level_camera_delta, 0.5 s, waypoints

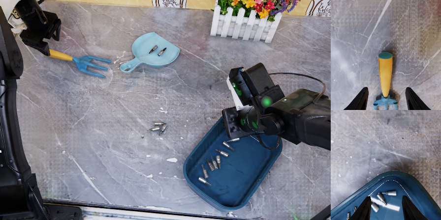R 166 636 361, -13 88 46, 97 2 24, 44. L -349 667 645, 4 99 10, 32 -11 94, 55. Camera 726, -1 85 53, 100 1 0

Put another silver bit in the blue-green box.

R429474511483508501506 L500500500500500500501
